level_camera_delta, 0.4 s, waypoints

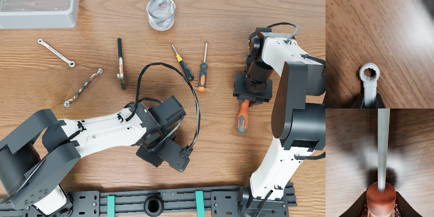R 235 821 315, -4 98 -20, 98 0 -20, 26. L -10 826 158, 24 96 -17, -52 -2 -85, 10. Camera 841, -1 94 34, 100 2 0

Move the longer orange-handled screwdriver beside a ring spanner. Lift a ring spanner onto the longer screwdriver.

R501499502500500500474 L499442508496487495490
